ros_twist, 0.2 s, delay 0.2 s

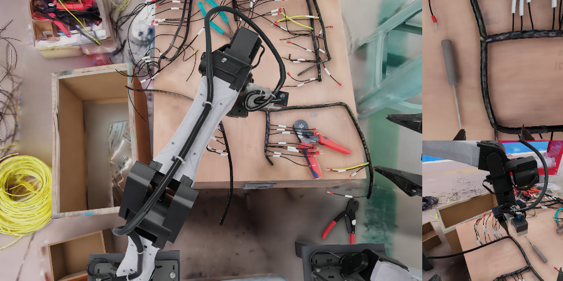R 255 -199 639, 39 88 -27, 91 -41 -1, 91. L 413 6 416, 10 -35 -93, -97 17 -16, 41. Camera 157 137 1096, 23 -7 -97, -3 -100 7

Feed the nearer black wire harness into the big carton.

right_twist: {linear: {x: 0.000, y: 0.000, z: 0.000}, angular: {x: 0.00, y: 0.00, z: 0.00}}
right_gripper: {position: 0.092}
left_twist: {linear: {x: 0.027, y: -0.060, z: -0.099}, angular: {x: 0.15, y: -0.03, z: -0.01}}
left_gripper: {position: 0.031}
